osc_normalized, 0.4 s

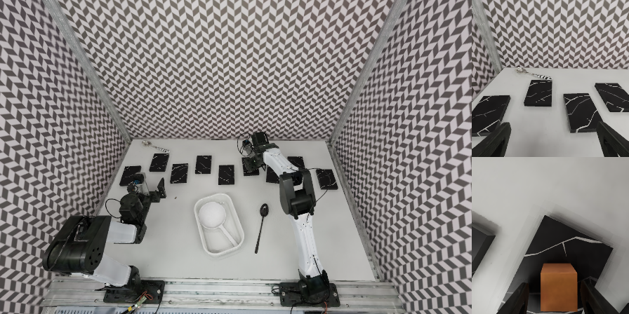R 548 -121 31, 37 24 -90, 53 -85 -1, 53. L 384 312 124, 99 3 -14, 3 -100 1, 92. Camera -104 -59 890, 63 2 -78, 2 -100 -1

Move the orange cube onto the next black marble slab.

[-0.011, 0.006, 0.002, 0.008, 0.013, 0.005, -0.18, 0.000, 0.000, 0.000, 0.000, 0.000, 0.000, -1.00]
